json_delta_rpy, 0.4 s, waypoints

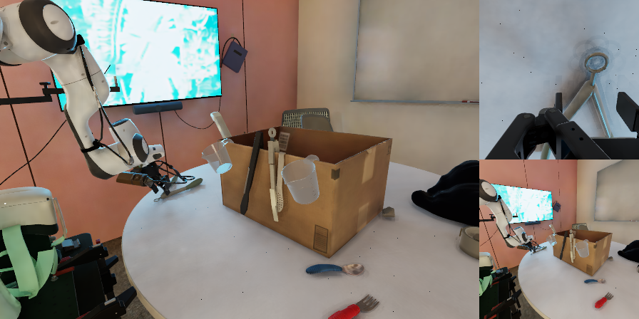R 471 459 34, 35 21 -91, -53 85 -1, 60. Camera 233 -560 460, 50 81 -29, 84 -54 -5

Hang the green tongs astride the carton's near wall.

{"arm": {"position": {"x": 8.9, "y": 9.1, "z": -18.0}, "rotation": {"roll": 0.7, "pitch": -0.7, "yaw": -0.1}}}
